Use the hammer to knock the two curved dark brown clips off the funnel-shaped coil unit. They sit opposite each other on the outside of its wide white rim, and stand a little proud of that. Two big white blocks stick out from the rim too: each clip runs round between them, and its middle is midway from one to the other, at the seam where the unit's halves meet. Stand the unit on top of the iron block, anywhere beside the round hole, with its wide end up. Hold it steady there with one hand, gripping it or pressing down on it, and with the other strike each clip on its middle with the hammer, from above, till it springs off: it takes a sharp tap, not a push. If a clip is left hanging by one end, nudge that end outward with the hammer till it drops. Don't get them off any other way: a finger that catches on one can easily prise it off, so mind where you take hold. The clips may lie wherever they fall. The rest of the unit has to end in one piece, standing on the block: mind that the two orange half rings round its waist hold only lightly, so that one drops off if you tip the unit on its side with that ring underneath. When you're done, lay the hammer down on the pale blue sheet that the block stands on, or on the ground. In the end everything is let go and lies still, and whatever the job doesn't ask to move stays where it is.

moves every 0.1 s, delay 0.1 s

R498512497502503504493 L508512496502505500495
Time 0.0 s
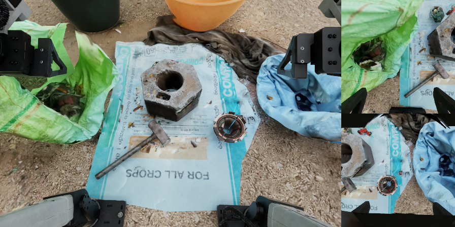C561 R564564307500589545600502496094 L427564312502589545600501495094

R497525494504506509493 L516524492505510500495
R495528493505508511500 L519528490506512500500
R494522494510509513492 L524523492511515500495
R492518499513510514492 L525520496514517500495
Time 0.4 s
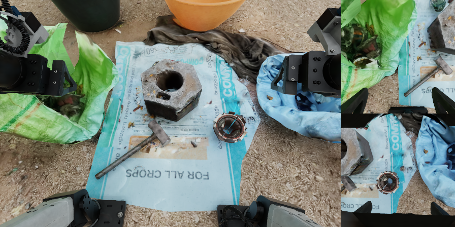C561 R563575304496590543599510490084 L431575307504590544599501488088

R492517500512509513500 L524520498513517500500
R492518501512509514492 L525520498513517499494
R492520502513510515492 L526521499514518499494
R493518501512509514500 L525519499513517499500
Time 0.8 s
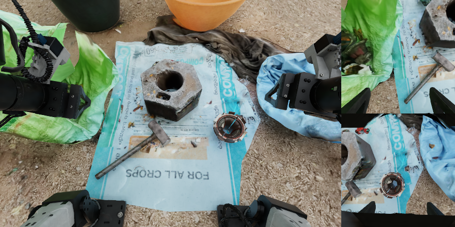C561 R562584301491587548596521482075 L436584304510587549597502476082

R492518501512509514493 L526520498513518499494
R493518502513509514493 L527520499514519499495
R493517501512509513500 L525520498513517499500
R493518501512509514492 L525520497513517499495
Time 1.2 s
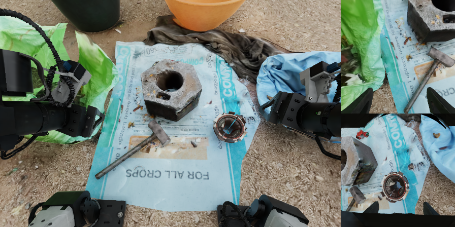C561 R560595298485583554590534473066 L443594301518583553592505461076

R493518502513509515492 L527520498514518499495
R494517502512508513500 L525518498512517499500
R493518501512508514492 L526520497512517498494
R493518502513508514492 L527520498513518498494
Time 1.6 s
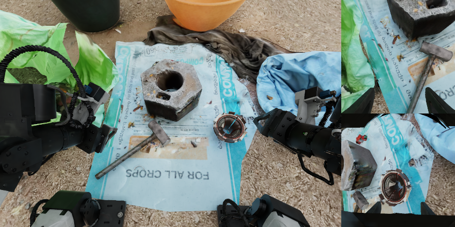C561 R559606296481577561581547465055 L450605298526579556585509448069

R494516502512508513500 L525519497513517498500
R493517502512508514493 L526520496513517498494
R493517502513508514493 L527519497514517498494
R494517502512508513500 L527518497513516498500
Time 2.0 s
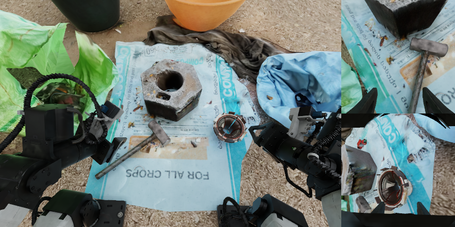C561 R557615294479571567572558461047 L456614295534575557577512437063

R496503506511504509500 L524515498512515498494
R498489511511501505500 L521510501512513497495
R500482513511500502500 L518508501511511497500
R499484510509499502500 L517506501510510497500
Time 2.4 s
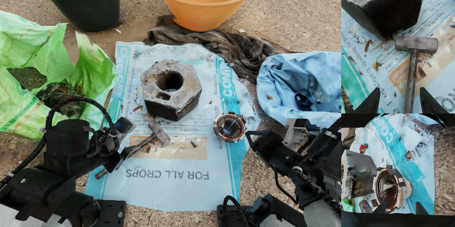C561 R556619294478565572564566460045 L462623293542571557568517428056

R498486508508499502500 L516502501509509497500
R498488507507499502500 L514500502508508497500
R498489506507499501500 L512498502507507498500
R498490505506499501500 L509496502506505498500
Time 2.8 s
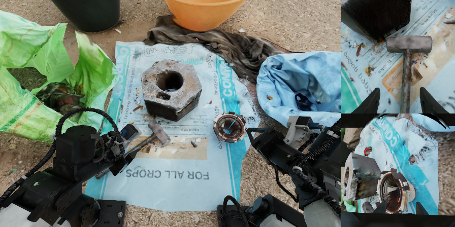C561 R557618295477563574563568462045 L464626292545569557564519426056

R498491504505499501500 L508495502505504498500
R497495501503498501500 L506495502505503498500
R497498499502498501500 L505496502504503498500
R496500497500498501500 L504496501504503499500
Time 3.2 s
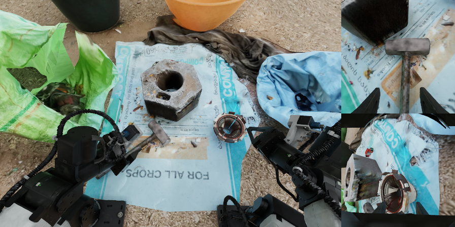C561 R557617295478562575563568463045 L466625293547567557563521425056

R496503496499499501500 L504496501503503499500
R496502496 L504496501503503499500
R496502496 L504496501503502499500
R496502497 L504496501503502498500
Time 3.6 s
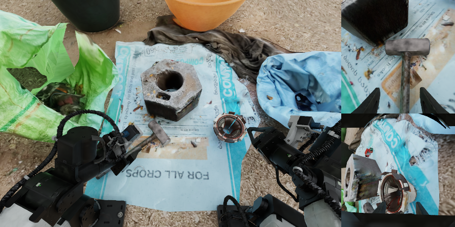C561 R557617295478562575563568462045 L466625293547567558562521425056

R496501497 L504497501503502498500
R496501497 L504496501503502498500
R497501497 L504496501503502498500
R497501497 L504496501503502498500
R497501497 L504497501503502499500
R497501497 L504497501503502499500
R497501497 L504497501502502499500
R497501497 L503497501502502499500
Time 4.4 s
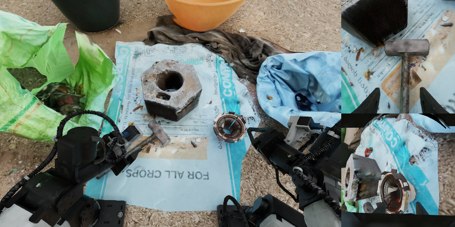C561 R557617295478563575563568462045 L466625293548566558562521424056

R497501498 L503498501
R497501498 L503498501
R497501498 L503498501
R497501498 L502498501
R497501498 L502498501
R497501498 L502498500
R497500498 L503499500
